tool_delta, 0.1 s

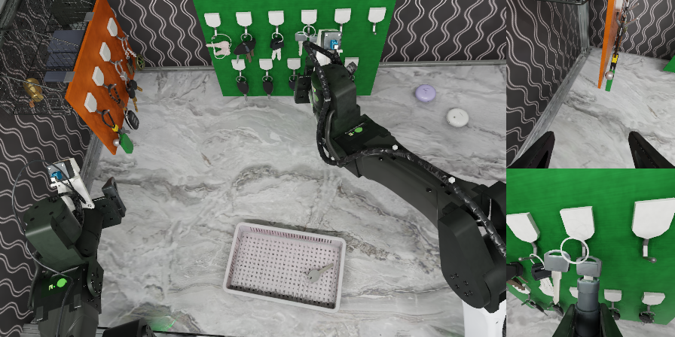R 52 618 549, -12 20 97, 98 16 8, 21. L -380 651 308, -22 44 87, 97 0 24, 68. Camera 868, -10 89 45, 99 11 0

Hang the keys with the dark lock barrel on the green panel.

R492501505500499500497 L500500500500500500499
